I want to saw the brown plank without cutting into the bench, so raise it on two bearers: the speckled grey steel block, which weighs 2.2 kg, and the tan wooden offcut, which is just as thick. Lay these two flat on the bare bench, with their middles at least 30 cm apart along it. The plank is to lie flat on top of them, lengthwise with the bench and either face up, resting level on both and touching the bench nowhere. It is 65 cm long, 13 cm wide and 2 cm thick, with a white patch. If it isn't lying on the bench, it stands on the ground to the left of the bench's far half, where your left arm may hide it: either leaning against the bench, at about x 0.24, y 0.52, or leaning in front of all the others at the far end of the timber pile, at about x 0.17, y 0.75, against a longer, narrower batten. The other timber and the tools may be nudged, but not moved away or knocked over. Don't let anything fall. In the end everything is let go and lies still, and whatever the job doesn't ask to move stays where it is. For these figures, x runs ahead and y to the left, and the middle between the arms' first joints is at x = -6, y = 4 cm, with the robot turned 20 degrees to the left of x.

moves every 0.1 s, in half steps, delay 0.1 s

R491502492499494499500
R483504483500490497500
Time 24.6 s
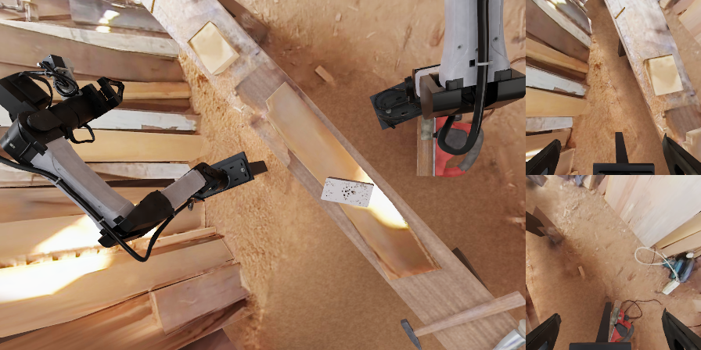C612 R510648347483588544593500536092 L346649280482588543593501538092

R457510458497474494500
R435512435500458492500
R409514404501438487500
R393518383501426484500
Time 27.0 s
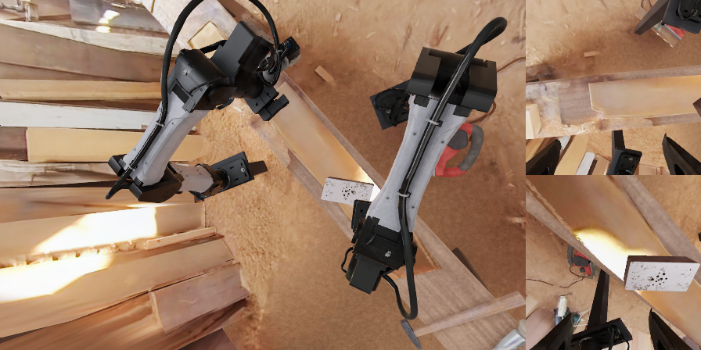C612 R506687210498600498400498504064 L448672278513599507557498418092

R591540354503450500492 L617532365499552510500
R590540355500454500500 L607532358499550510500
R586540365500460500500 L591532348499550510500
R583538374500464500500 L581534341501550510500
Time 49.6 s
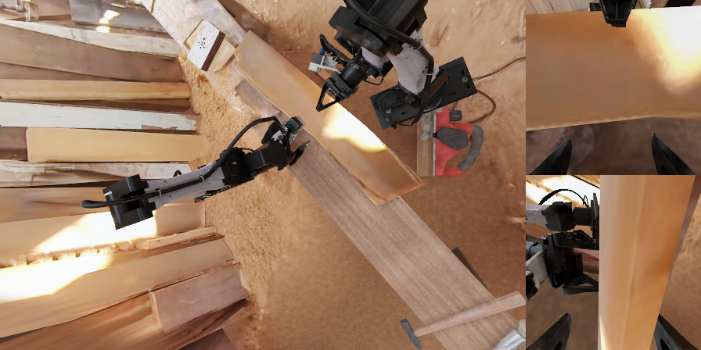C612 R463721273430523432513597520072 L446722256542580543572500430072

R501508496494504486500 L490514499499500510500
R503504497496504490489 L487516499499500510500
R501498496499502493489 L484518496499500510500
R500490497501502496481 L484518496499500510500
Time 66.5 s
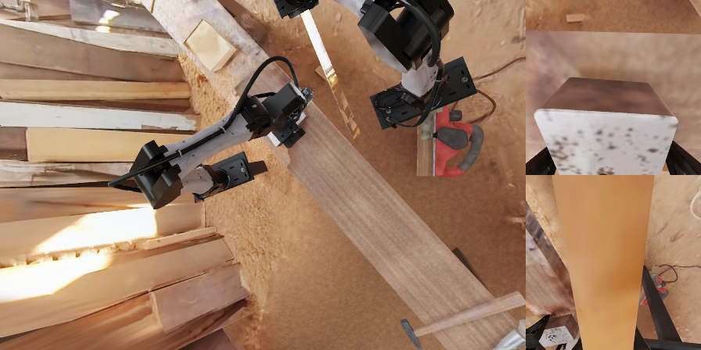C612 R456692328493600499592507539021 L438724263501600499569498427091

R496484501503500506490 L491500480
R497484500503500506490 L489488480
R496484501504500504490 L487458479
R497484503504500504490 L489430483
R496484501503500506490 L503420494507498493500
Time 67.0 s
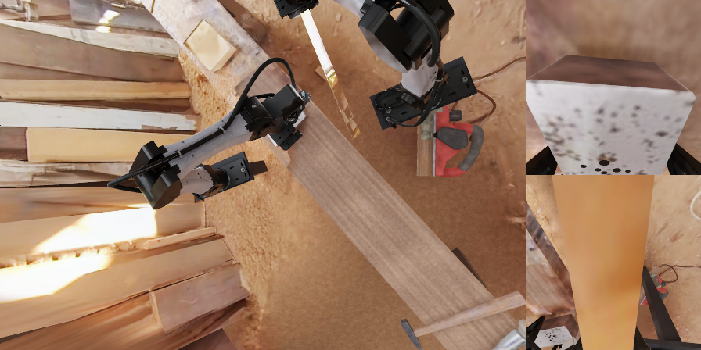C612 R456692328493600499592507539021 L434722260496600494569499428091

R496484501503500506490 L500416506513492487500
R496484501503500506490 L480418506513484490500
R496484501504500504490 L477432503511484494500
R489482497503498508490 L465438516517474491500
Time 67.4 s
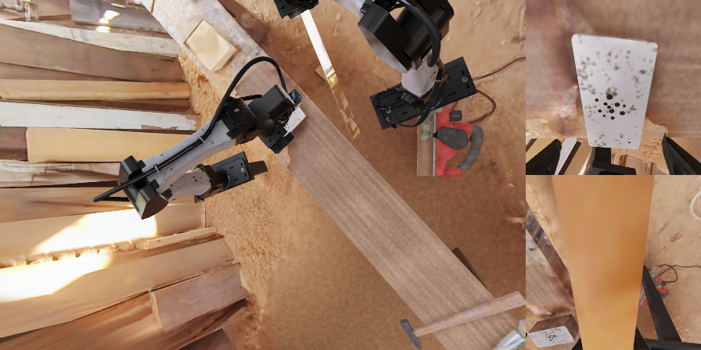C612 R456692328493600499592507539021 L432710260498600497570499429091

R479480493501496510490 L446446520518466493500
R479480493501494510490 L448458516516468493500
R453476479497488517490 L439464510516466496500
R431476465492482523490 L426472506513464499500
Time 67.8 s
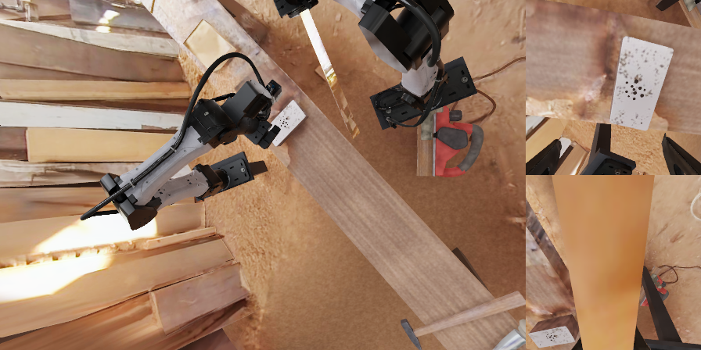C612 R455691328492600500592508539021 L426701264504600506580501439091

R429480464490482521490 L435478503511468500500
R418484455487478524490 L439478505513470499500
R413486451485476524490 L438480503510468499500
R408484448483476526490 L432480503510466499500
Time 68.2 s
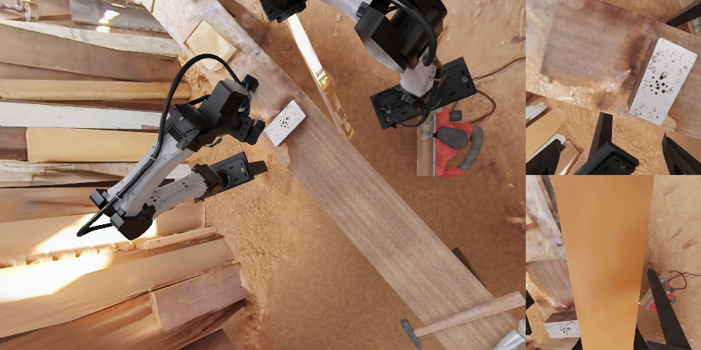C612 R447689325484599496588516545021 L417696266504599513588503453091

R401480441482474530490 L434476505513466499500
R399478437479474533490 L432476503513466499500
R406478438479476533490 L435478503511468500500
R409480430475478534490 L432476503511466500500
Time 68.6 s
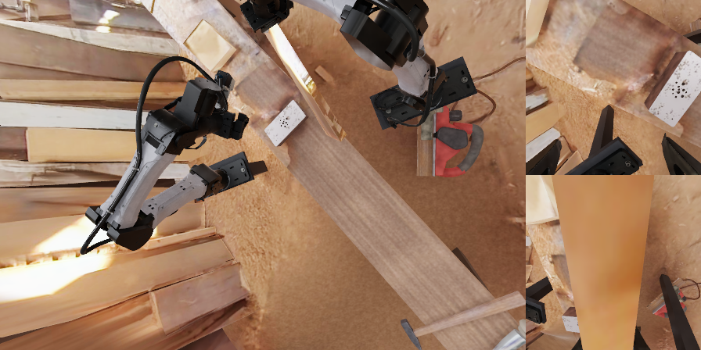C612 R435688319475596489581527553021 L407690269503598521595504469091

R409482421472478537490 L426472506513464499500
R423482427473482533490 L441474506511470497500
R426484418466484534490 L441468509516470496500
R430490408462484536490 L436462513517468494500
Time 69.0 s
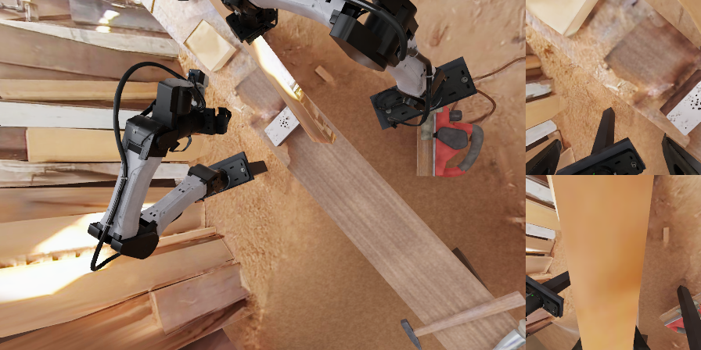C612 R424688313464591481572540557021 L396687270499596526599504488091

R443496415462488530490 L448464510516474496500
R456506405458486526490 L448460507516478496500
R460510398453486524490 L441460506514480497500
R461504408458486523490 L446462506513484496500
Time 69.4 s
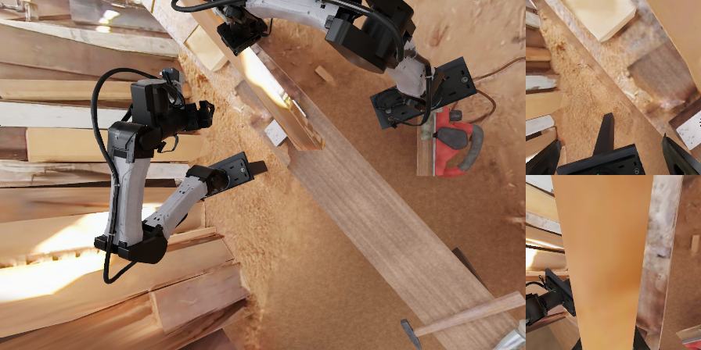C612 R414689307452583473562555556021 L385682273495595532600503507091

R468500415461486520490 L446464500511492497500
R476504422463486517490 L441466495508498497500
R480510429465488516490 L436466493508502497500
R490518436469488511490 L436464493508508497500
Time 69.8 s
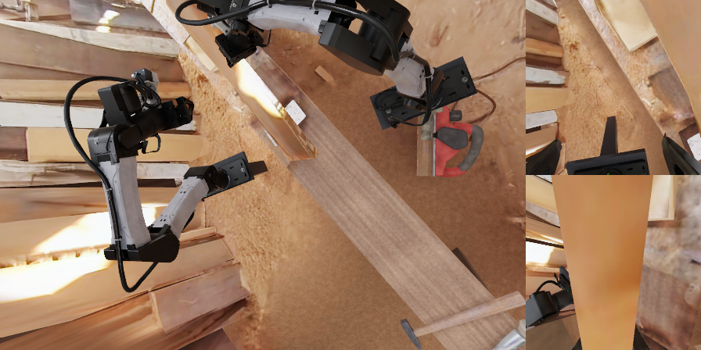C612 R409692301445576466556564552021 L373677273491593535598502520091

R495522442470488507490 L438468492506514497500
R498524448476486507490 L441470495503518497500
R497518452480486506490 L463478500504520499500
R500516455484486507490 L470480502507518499500
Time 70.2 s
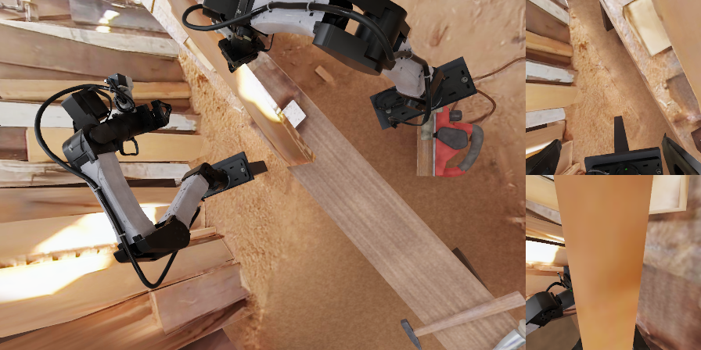C612 R408696299444573461556568547021 L359673271491593535598501522091

R498516459486486509490 L473480499507516499500
R500518460487486507490 L472480500504512499500
R501520459489486506490 L477482503504512499500
R503520460489486506490 L483484503506510497500
